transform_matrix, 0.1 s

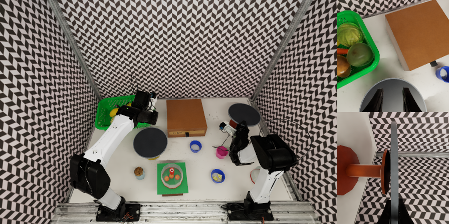R 420 -365 125, 87 -49 -7, 7 -3 100, 7. L 396 147 235, 56 -24 -79, -35 -94 4, 27. Camera -111 55 892, 63 1 -77, 0 -100 -2
right matrix: 0.495 0.066 0.867 0.420 0.869 -0.030 -0.494 -0.365 -0.006 0.997 -0.072 0.125; gripper: 0.007
left matrix: 0.753 -0.349 0.558 0.396 -0.255 -0.936 -0.243 0.147 0.607 0.041 -0.794 0.235; gripper: 0.027

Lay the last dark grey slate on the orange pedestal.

right matrix: 0.506 0.047 0.861 0.421 0.862 -0.023 -0.506 -0.364 -0.004 0.999 -0.052 0.116; gripper: 0.000
left gripper: 0.026
